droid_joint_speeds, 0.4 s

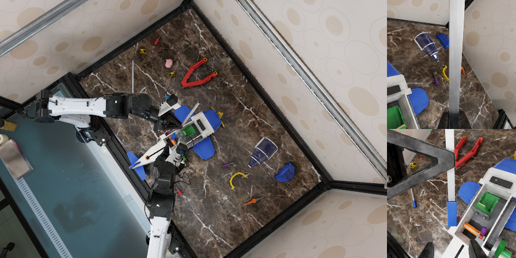R joints 48 68 65 -32 -2 26, 245 -35 283, 51 62 -60, 49 -78 -39, 34. L joints -34 77 63 -9 21 -33, 319 18 301, 51 -77 -37, -50 -62 61, 8. Camera 262 -157 1346, 9 12 -99, 81 -59 0

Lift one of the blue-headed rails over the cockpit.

[0.00, 0.00, 0.00, 0.00, 0.00, 0.00, 0.63, 0.00, 0.00, 0.00, 0.00, 0.00, 0.00, 0.96]
